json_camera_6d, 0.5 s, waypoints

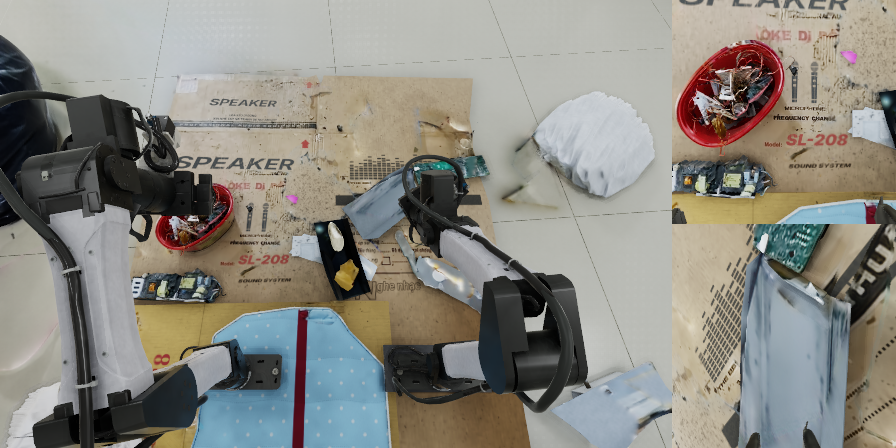R 181 -54 831, -8 -29 95, 54 79 29, 18. L -261 -46 581, 1 -2 100, 100 -1 -1, 92. Camera 834, -1 -40 -92
{"right": {"position": [0.181, -0.054, 0.831], "rotation": [0.835, -0.543, -0.093, 0.545, 0.788, 0.286], "gripper": 0.018}, "left": {"position": [-0.261, -0.046, 0.581], "rotation": [-0.013, -1.000, -0.016, 1.000, -0.013, -0.007], "gripper": 0.092}}

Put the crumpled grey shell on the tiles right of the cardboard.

{"right": {"position": [0.189, -0.019, 0.879], "rotation": [0.827, -0.557, -0.071, 0.562, 0.819, 0.115], "gripper": 0.028}, "left": {"position": [-0.261, -0.046, 0.581], "rotation": [-0.013, -1.000, -0.016, 1.000, -0.013, -0.007], "gripper": 0.092}}
